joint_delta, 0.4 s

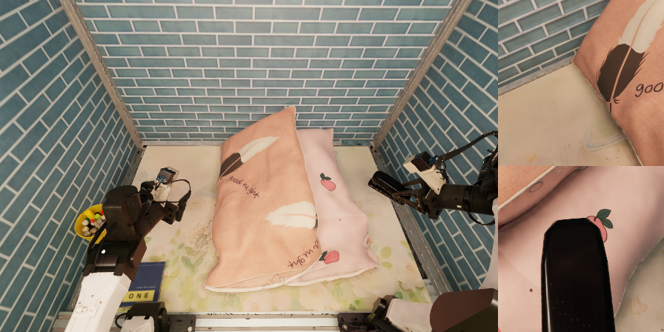R joints -35 77 86 -83 -47 -74, 270 -344 307, 57 49 -66, 69 -72 7, 33. L joints 0 46 41 -17 16 22, 305 259 268, 89 -27 -37, -38 -89 -25, 78. Camera -57 59 801, 64 -1 -77, -1 -100 1

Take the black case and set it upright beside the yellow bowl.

R636440464586491591467 L514521562439610575499
